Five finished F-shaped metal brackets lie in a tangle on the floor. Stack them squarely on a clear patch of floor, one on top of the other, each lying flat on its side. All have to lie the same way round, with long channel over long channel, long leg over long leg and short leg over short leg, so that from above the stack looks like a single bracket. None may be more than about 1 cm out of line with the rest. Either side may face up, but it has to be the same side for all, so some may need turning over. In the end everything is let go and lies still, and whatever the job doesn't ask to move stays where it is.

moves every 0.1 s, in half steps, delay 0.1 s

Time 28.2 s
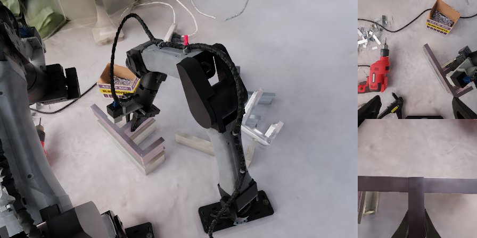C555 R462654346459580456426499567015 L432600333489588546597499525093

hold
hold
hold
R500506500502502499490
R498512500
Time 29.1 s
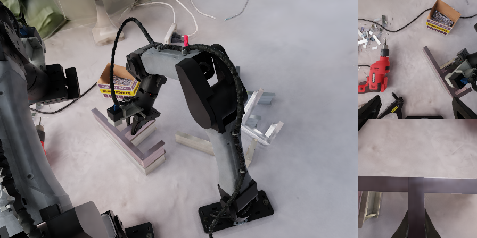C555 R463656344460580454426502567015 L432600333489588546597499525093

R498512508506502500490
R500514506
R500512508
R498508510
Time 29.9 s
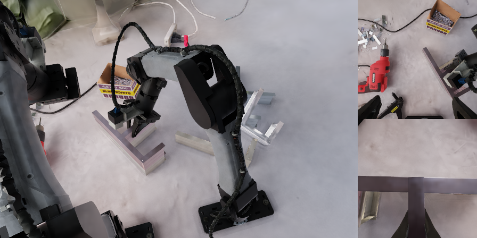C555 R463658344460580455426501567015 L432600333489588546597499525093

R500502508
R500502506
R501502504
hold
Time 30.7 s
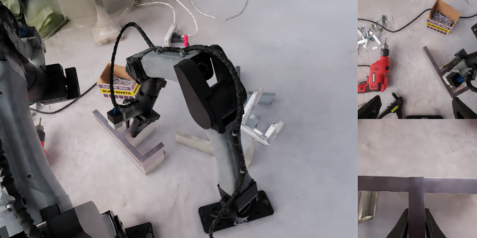C555 R462659345460581456427501568036 L432599333489588546597499526093

R544452507494494492500 L455436474509474506500
R556434522498500491500 L455446474509474506500
R565428537506508493500 L456458477509478504500
R564438534508510494500 L464474481505482503500
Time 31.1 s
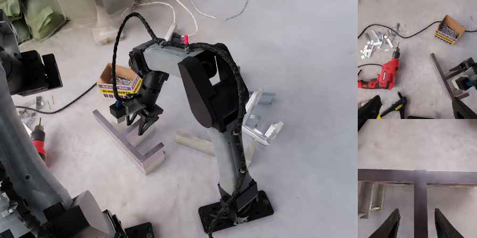C555 R467653347462581456427503568050 L425589331480584550593501536093

R570446517510516492500 L467490477502484500500
R577452505513522489500 L469500474500486500500
R580462493512524486500 L470506472500486498500
R583468490512532484500 L482506481500492498500
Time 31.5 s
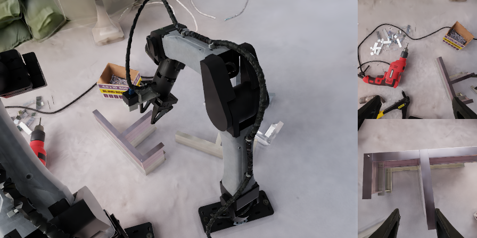C555 R477644351460585466434499575050 L419586327474583549589501546093

R585476490511538482500 L496506493
R591482492513546481500 L504500499
R590482496517548482500 L504500499
R589484497519548482500 L504500499
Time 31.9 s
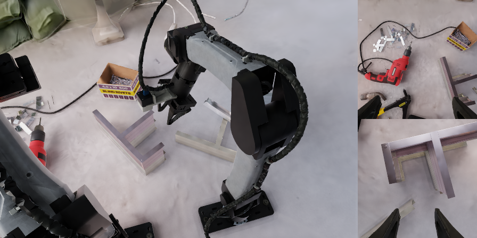C555 R490639347461590480449497586050 L417587325473584548587501549093

R589486499518550484500 L504500499
R588492501518550486500
R586494501518550486500
R586496501517548488500
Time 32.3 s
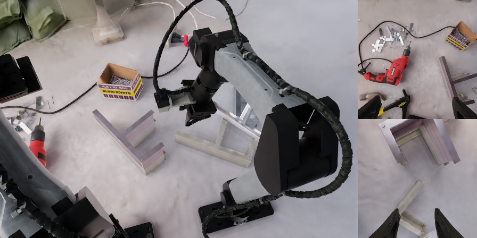C555 R505635345465594499472490595050 L418587325473583548588500548093

R586496501517548488500
R588498503517548490500
R586500503518546492500
R587502505518546494500
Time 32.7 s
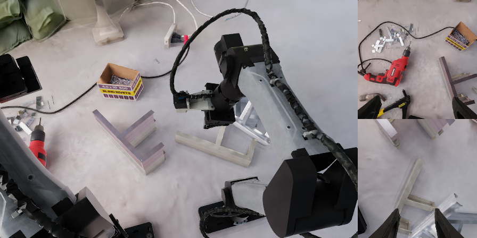C555 R518634343471594516496482598050 L418587325473583549588500548093

R587504507520544495500
R585506513521544497500
R586508517523542499500
R586510526527540500500
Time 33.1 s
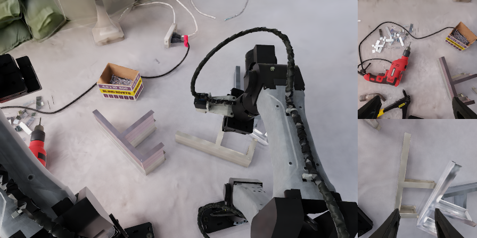C555 R533635342479593531522473594050 L417587325473583549588500548093

R587512532529534499500
R560506533527520500500
R554514532521516499500
R550518531516514500500
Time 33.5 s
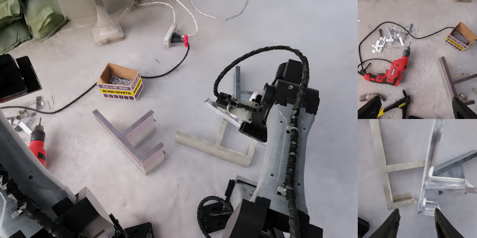C555 R546638343489589544543465583050 L417587325473583549588500548093

R551524525512516501500
R550520525512514501500
R535512525513508499500
R521516522508502500500
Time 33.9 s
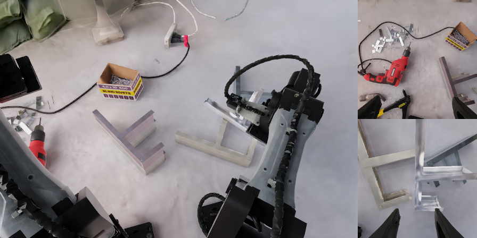C555 R553641344493587548551462577050 L417587325473583549588500548093

R512518519504498501500
R508520516501498502500
R509520515501498504500
R507518514
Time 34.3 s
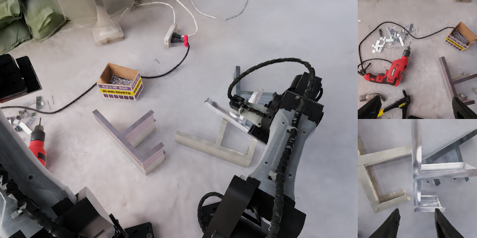C555 R555645345494587548553462576050 L417587325473583549588500548093

R507518514501498502500
R507518512501498502500
R507514512
R505508512
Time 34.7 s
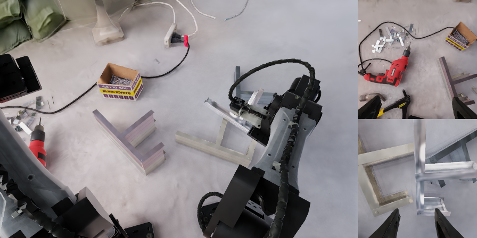C555 R555648345492589546555466576050 L417587325473583549588500548093

R505502512
R503500511
R503502511
R503502511
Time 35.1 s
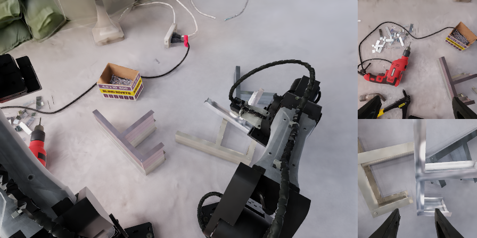C555 R556649345492589546555465576050 L417587325473583549588500548093

R502502509
R502500507
hold
hold
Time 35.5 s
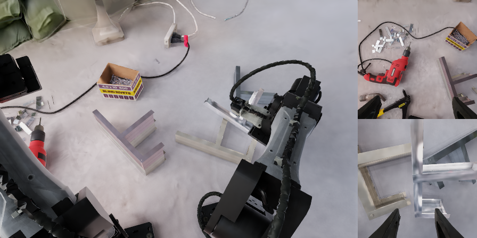C555 R556649346491588547554465576050 L417587325473583549588500548093

hold
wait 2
R507510520505502497500
R516522543512504495500
R511540546510504494500
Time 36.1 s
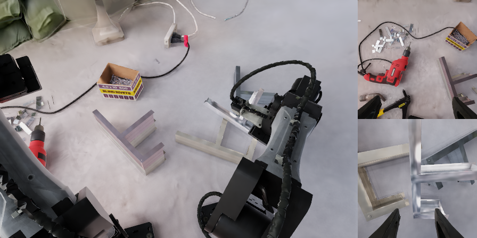C555 R557650347492587548554463576050 L417587325473583549588500548093

R504546540507504498500
R502536532505504497500
R504528526503506497500
R503524521503504497500
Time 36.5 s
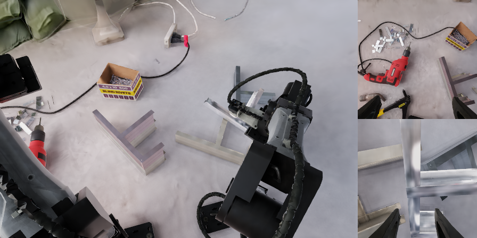C555 R556657352490587549553463576050 L417587325473583549588500548093

R502524517
R503522513499506498500
R504512509499506496500
R503512505499504498500
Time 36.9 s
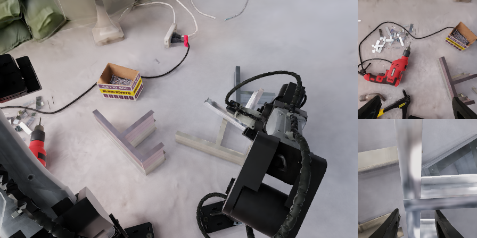C555 R555661354490586549553463576050 L417587325473583549588500548093

R502514500497504497500
R498520500494504499500
R496522499494504500500
R499516498494504499500
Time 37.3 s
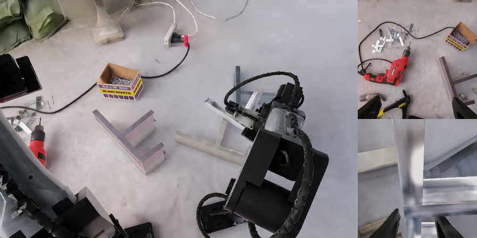C555 R555663355490587549553463576050 L417587325473583549588500548093

R502510499
R502504499
R502504499
R502504499
R502504499
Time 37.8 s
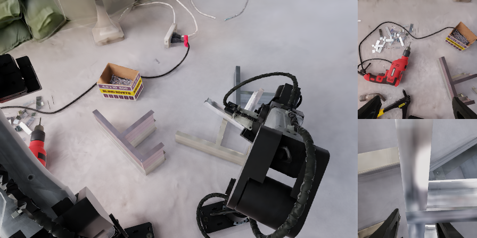C555 R555664354489587548553464577050 L417587325473583549588500548093

R502504499
R502502499
hold
hold
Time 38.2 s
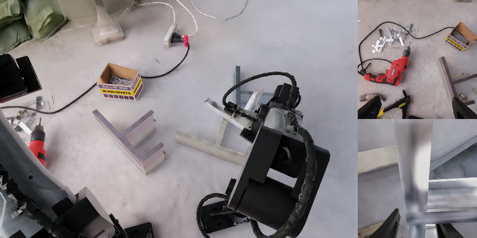C555 R555664354491588547554465576050 L417587325473583549588500548093

hold
hold
R500500500500498500460
R500500500500498500460
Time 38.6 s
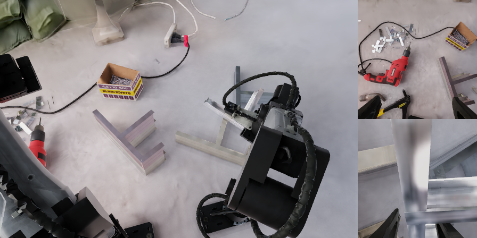C555 R555664354491588547554465576040 L417587325473583549588500548093

R500500500500498500470
R500500500500498500485
R500500500500500500486
R500500500500500500486
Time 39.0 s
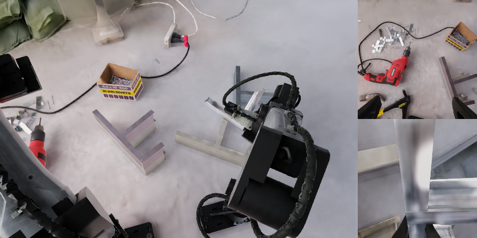C555 R555664354491588547554465576015 L417587325473583549588500548093

R497490489495504505490
R495480478488508507490
R485460478484514506490
R480438483484518504490
R463414493490522500490
R453400497490526498490
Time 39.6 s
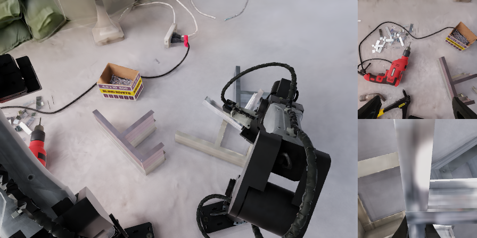C555 R553662351490591540557472577015 L417587325473583549588500548093

R434396492488528499490
R425398486488530499490
R416408475485532501490
R411416470485532502488
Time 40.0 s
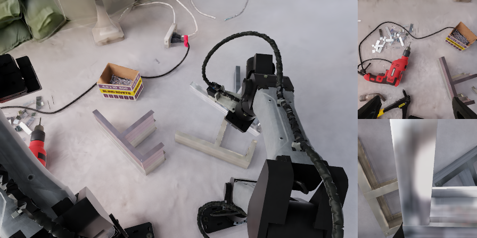C555 R538645352493593536559475577013 L417587325473583549588500548093

R419432468485532502488
R431446470485530502488
R439456472485530502490
R466466481489526501490
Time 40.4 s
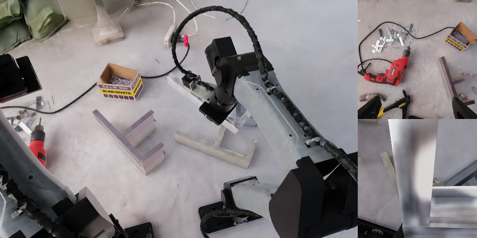C555 R522636348493596527563483576013 L417587325473583549588500548093

R461466484491522502490
R451466484492520500490
R429462480489514501490
R449468489493514502490
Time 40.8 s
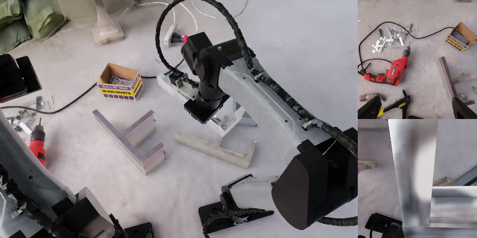C555 R513633344495598520567489573013 L417587325473583549588500548093

R454472486491516502490
R445474482489516501490
R423470477485512501490
R446474486491512502490
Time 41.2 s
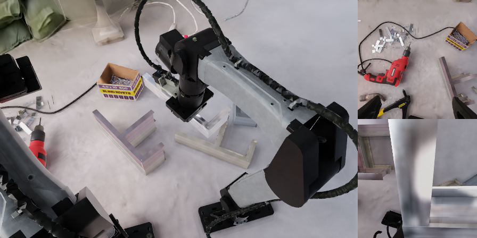C555 R503631342496599513569494572013 L417587325473583549588500548093

R448478487491514502490
R442480486490514500490
R421480485488512499490
R441484489494510500490
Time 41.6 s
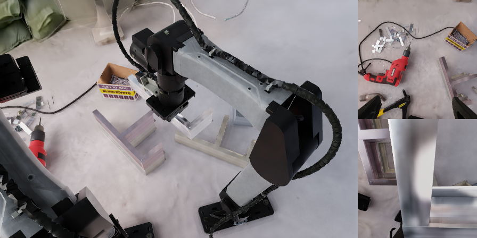C555 R492629340497600506570498571013 L417587325473583549588500548093

R445490488496510501490
R441492487496510499490
R420494488496506499490
R435496494500506502490
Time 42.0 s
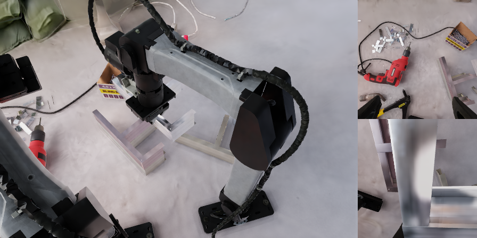C555 R481630338498600502571500570013 L417587325473583549588500548093

R440502493501506502490
R440506493503504503490
R427508494
R443506496
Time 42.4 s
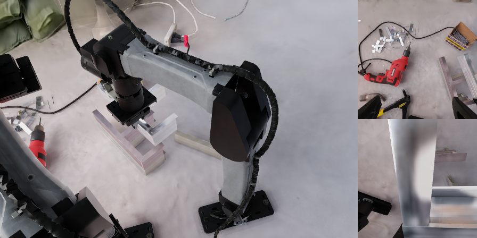C555 R470633335499600499571501571013 L417587325473583549588500548093

R456510502503504505490
R468510502503504505490
R468514502
R469516501503500503490
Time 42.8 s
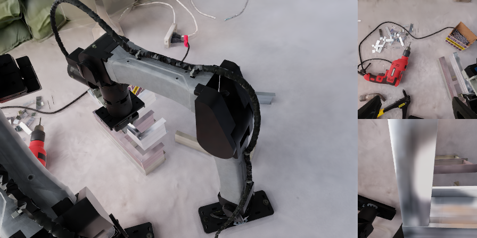C555 R464636334499600499570501571013 L417587325473583549588500548093

R475510500
R487510501
R496508499502502499490
R502512499
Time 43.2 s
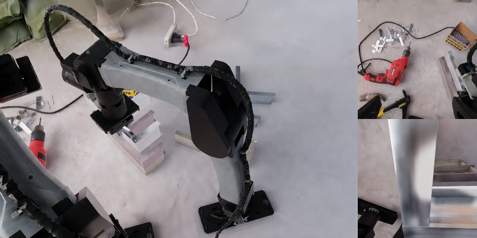C555 R461639334498600500570502572013 L417587325473583549588500548093

R505512497501502496490
R507516496
R505512497501502496490
R502506499
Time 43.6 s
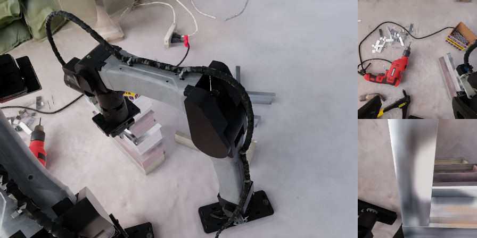C555 R462642333500600499570501572013 L417587325473583549588500548093

hold
hold
hold
R488504505504502509490
R477510511508502518490
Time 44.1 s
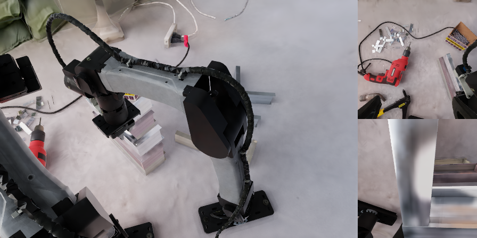C555 R462643333500600499570501571013 L417587325473583549588500548093

R486516507507500520490
R493510504509500523490
R495498503507500520490
R495494505506500516490
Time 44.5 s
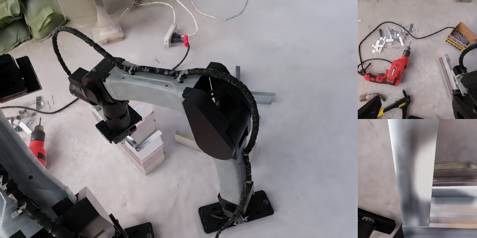C555 R462649333497600500570502571013 L417587325473583549588500548093

R492496506505500514490
R495496505503500511490
R500496502502500507490
R504500501
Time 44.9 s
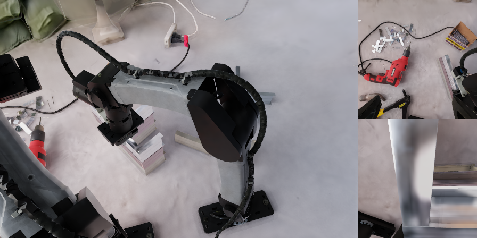C555 R461650333493600502570503571013 L417587325473583549588500548093

R506502500500500502490
R509500498
R509500498
R509500498
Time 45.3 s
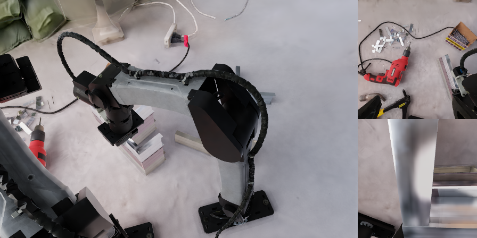C555 R461650333492600503570504571013 L417587325473583549588500548093

R509500498
R509500498
R509500498
R507500498
R504500499
R504502499
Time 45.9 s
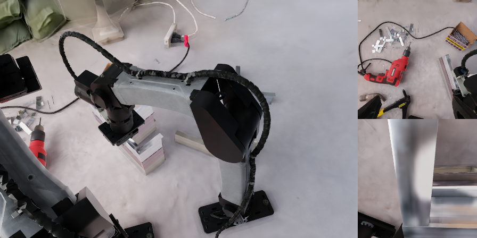C555 R461650333491600502570505571013 L417587325473583549588500548093

R504502499
R504502499
R504502499
R504502499
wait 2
R503500497
hold
R502500499499500498538
R502500499499500498538
R500500500500500500527
R490496506
R488496507503500505500
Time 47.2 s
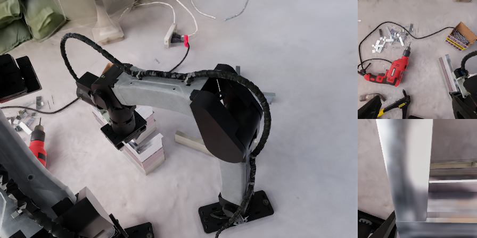C555 R463651332494600501570504571049 L417587325473583549588500548093

R488496507503500505500
R507470496499498498500
R526444486494496490500
R526408494499486498500
R524388502503476505500
R549402502506468510500
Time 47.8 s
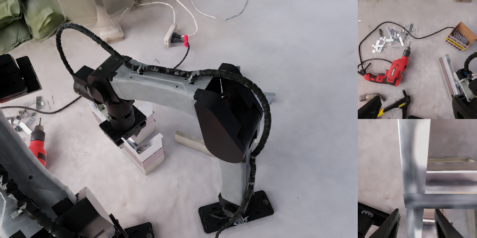C555 R464644332495600500567503574049 L417587325473583549588500548093

R574424502506464510500
R588450495503462505500
R593474492501462502500
R589488491500460502500
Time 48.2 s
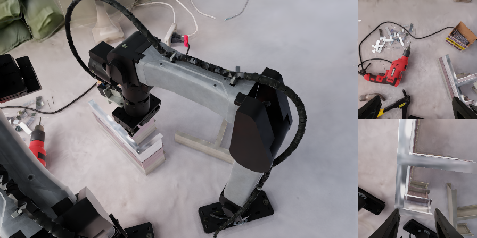C555 R475632334489599503556503583049 L417587325473583549588500548093

R588492493501460504500
R584494494502460507500
R584498492504460509500
R574500492502464507500
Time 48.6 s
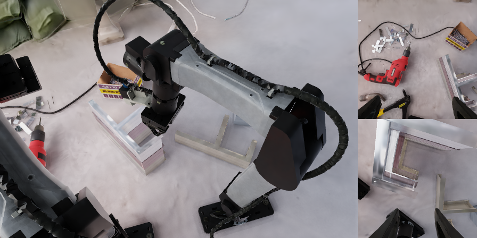C555 R490631334488599503542503590049 L417587325473583549588500548093

R574506494502468507500
R573510496502472509500
R571516495502474509500
R570518499504478509500
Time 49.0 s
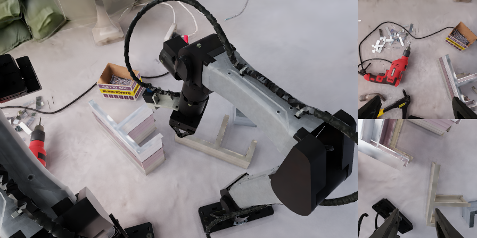C555 R502632334486599502534502594049 L417587325473583549588500548093

R568520500506480510500
R569524503506484510500
R568528507508488508500
R564532510511488507500
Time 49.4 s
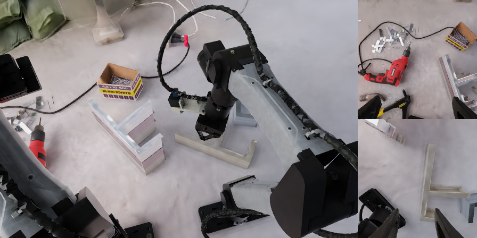C555 R519637335484599504531501595049 L417587325473583549588500548093

R563536512513490507500
R538524512511490507500
R533526510509492506500
R527530509507496506500
